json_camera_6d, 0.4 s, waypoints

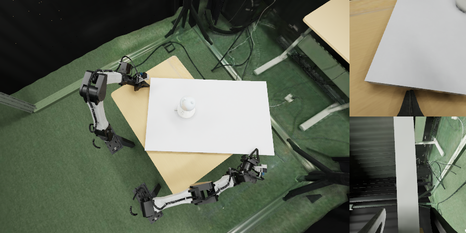R 493 215 1018, 52 -81 27, -6 29 96, 62. L -185 -213 1130, 82 15 55, 7 93 -37, 0. Camera 1051, 0 -25 -97
{"right": {"position": [0.493, 0.215, 1.018], "rotation": [0.852, 0.513, -0.103, -0.057, 0.287, 0.956], "gripper": 0.062}, "left": {"position": [-0.185, -0.213, 1.130], "rotation": [0.567, -0.340, -0.750, 0.073, 0.928, -0.366], "gripper": 0.000}}

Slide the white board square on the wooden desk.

{"right": {"position": [0.500, 0.218, 1.015], "rotation": [0.829, 0.545, -0.126, -0.038, 0.279, 0.959], "gripper": 0.031}, "left": {"position": [-0.182, -0.231, 1.137], "rotation": [0.580, -0.284, -0.763, 0.083, 0.953, -0.291], "gripper": 0.000}}
